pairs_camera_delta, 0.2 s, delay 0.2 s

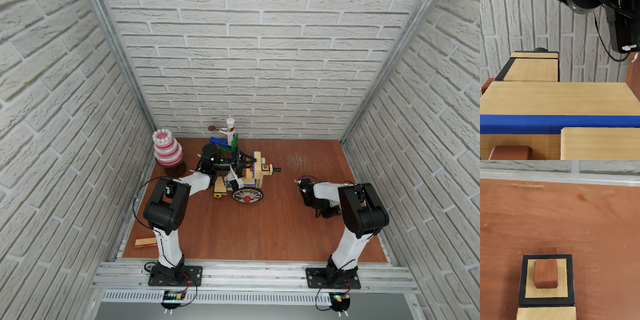R 453 224 915, 84 29 45, 7 78 -62, 49. L 54 22 815, 100 2 -2, 1 61 79, 63. Camera 889, 1 -62 -79

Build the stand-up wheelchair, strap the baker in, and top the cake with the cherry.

R: position x=+16 y=-2 z=+12 rotation rx=+1.1 ry=+0.5 rz=-1.7 grip=+1 | L: position x=+0 y=+0 z=+0 grip=-41
